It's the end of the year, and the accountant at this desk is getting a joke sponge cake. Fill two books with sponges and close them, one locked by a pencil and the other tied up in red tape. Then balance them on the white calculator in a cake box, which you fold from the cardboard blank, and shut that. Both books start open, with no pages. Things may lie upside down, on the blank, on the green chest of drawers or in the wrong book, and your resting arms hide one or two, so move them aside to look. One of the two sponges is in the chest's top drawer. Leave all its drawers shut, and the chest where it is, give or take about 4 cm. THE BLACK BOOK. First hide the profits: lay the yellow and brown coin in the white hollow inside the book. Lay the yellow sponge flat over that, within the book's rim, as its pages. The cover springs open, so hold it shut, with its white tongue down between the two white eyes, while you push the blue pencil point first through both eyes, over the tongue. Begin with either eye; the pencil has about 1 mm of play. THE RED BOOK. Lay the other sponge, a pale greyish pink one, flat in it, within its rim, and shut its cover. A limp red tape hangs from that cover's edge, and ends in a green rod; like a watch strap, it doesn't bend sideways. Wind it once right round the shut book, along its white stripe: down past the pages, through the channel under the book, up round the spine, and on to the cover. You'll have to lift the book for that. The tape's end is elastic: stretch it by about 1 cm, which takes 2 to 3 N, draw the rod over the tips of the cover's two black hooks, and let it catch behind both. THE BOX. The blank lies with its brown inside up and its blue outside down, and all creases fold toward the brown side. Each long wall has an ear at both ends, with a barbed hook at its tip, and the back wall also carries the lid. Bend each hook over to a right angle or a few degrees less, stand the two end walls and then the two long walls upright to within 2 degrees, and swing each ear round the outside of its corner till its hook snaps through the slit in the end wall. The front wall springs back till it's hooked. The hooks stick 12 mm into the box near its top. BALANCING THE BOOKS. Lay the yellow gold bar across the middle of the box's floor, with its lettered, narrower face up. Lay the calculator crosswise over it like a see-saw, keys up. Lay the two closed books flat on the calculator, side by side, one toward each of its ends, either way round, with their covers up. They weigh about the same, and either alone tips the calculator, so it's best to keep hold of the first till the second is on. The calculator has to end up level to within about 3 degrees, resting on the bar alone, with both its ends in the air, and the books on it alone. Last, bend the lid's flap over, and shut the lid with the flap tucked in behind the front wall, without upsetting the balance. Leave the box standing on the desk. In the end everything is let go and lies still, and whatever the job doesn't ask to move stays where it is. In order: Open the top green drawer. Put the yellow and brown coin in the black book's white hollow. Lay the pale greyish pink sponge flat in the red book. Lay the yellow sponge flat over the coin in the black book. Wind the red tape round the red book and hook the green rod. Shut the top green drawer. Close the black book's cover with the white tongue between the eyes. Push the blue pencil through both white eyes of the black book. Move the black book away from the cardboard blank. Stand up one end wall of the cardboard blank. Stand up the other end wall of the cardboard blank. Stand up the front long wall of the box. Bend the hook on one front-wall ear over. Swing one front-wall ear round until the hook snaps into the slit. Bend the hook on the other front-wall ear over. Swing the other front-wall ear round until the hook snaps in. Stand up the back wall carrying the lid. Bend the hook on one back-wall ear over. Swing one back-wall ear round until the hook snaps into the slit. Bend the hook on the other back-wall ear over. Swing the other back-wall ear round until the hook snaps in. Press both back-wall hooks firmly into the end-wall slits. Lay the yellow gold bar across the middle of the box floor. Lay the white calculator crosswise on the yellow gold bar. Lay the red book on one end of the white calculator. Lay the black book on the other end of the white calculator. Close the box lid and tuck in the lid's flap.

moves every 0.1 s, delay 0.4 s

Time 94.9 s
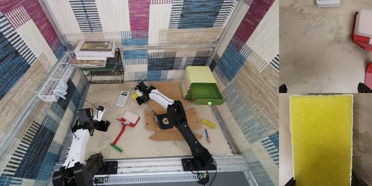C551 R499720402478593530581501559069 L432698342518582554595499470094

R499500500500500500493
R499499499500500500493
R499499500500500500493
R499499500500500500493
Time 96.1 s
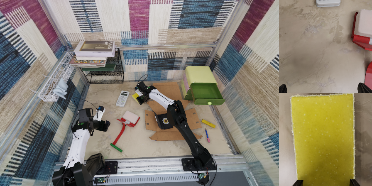C551 R499720402478593530581501559054 L432698342518582554595499470094

R500503499
R500503499
R500502499
R500503499
R500503499
R500502499
R500502499
R500485499502500501500
R500467499503500502500
R501452498505500504500
R502440497507500505500
R500422501513503509500
R500414503517505512500
R509422490512508508500
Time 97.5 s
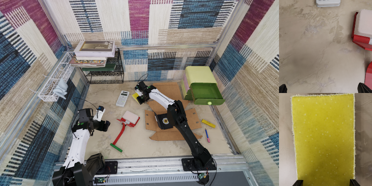C551 R499718402477593530581501559054 L432698342518582554595499470094

R519432479505511504500
R534456463498512499500
R546479450492513496500
R555498442488514493500
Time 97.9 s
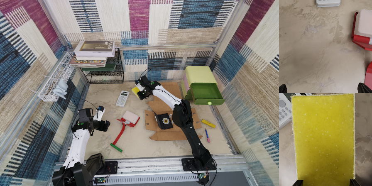C551 R500696401471587539581501558054 L432698342518582554595499470094

R555502443488515492500
R552501448493515495500
R550500450497515498500
R550499449500514500500
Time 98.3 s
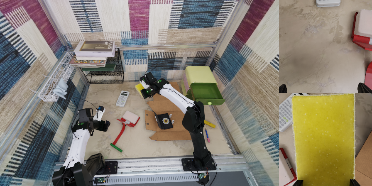C551 R509681389474587541586502551054 L432698342518582554595499470094

R548496451502514501500
R548498452503514501500
R548503452502514500500
R542523459502515500500
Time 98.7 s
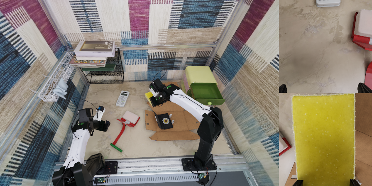C551 R526682370484593534591501540054 L432698342518582554595499470094

R536540466502515500500
R523552481501514499500
R511553495502512499500
R501539508504510501500
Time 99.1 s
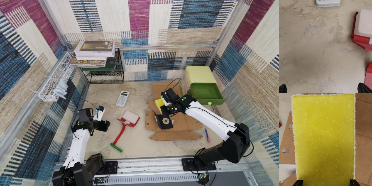C551 R542681352487592536595502530054 L432698342518582554595499470094

R498530511504508501500
R498517511504506500500
R499510509503505500500
R500503506502503500500
